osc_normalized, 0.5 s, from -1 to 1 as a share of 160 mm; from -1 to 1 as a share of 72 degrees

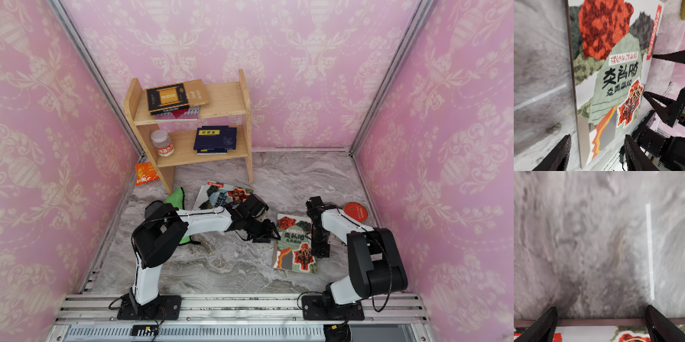R 211 -300 14, -3 -15 -99, -98 18 0, 78. L 228 -116 44, -12 -68 -72, -9 -72 69, 52. Camera -123 -57 885, 64 0 -77, 0 -100 0

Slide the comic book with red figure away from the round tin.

[-0.036, -0.083, 0.048, 0.097, -0.023, 0.039, -0.71, 0.000, 0.000, 0.000, 0.000, 0.000, 0.000, -0.15]
